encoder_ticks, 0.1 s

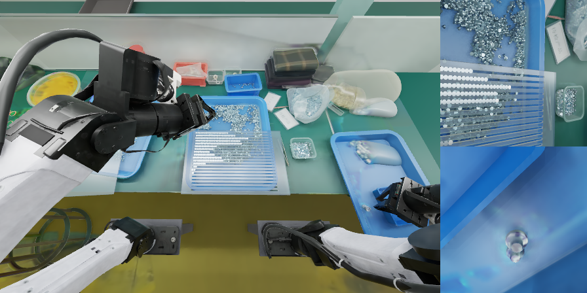R joints -67 87 58 -62 0 59, 102 -454 66, 1 2 -100, -82 57 1, 21. L joints -24 66 61 -41 18 -43, 278 52 225, 48 -55 -68, 3 -77 64, 62. Camera 52 2 559, 41 1 -91, 1 -100 0
1291,3043,2703,1348,2043,2718,21,1776,2804,2745,1581,2254,1555,62

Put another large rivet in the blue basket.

1294,3045,2707,1346,2057,2715,22,1776,2804,2745,1581,2254,1555,62
